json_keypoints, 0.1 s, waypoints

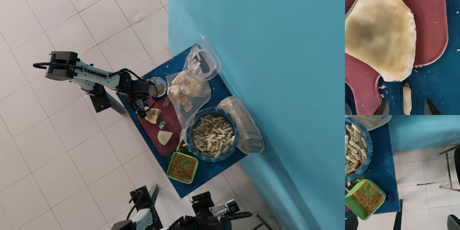R 277 -349 320, 47 2 -88, 1 -100 -1, 94. L 171 163 26, 6 -27 -96, -100 -1 -6, 38. Camera 223 -100 1366, 5 11 -99, 91 -41 0
{"right": {"points": [220.6, -351.6, 426.5, 275.9, -292.5, 321.1, 277.3, -406.5, 319.6]}, "left": {"points": [163.9, 195.9, 141.8, 142.2, 163.1, 24.8, 199.6, 163.8, 28.1]}}

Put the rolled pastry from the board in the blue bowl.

{"left": {"points": [161.1, 198.9, 132.2, 140.0, 168.7, 14.3, 197.8, 170.4, 17.8]}}
